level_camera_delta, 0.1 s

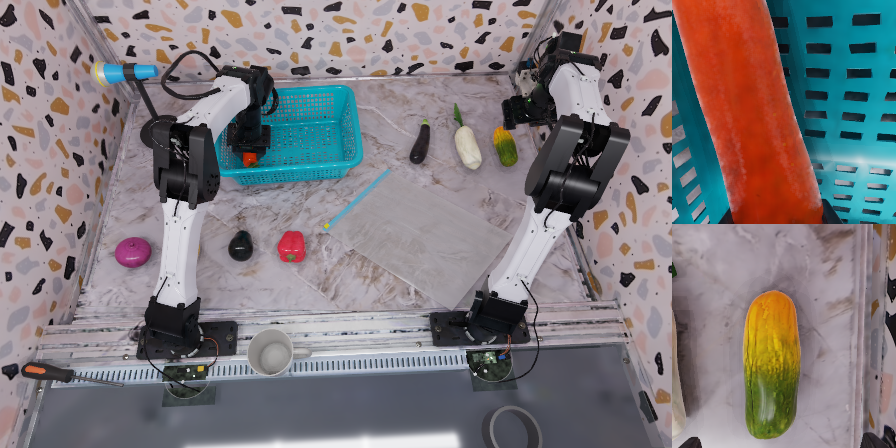R 447 716 656, 11 94 32, 99 -13 6, 70. L -218 813 631, -16 99 0, 99 16 7, 36. Camera 842, 0 88 47, 100 0 0

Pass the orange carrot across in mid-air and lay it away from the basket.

R500500500500500500501 L499497500500500501492
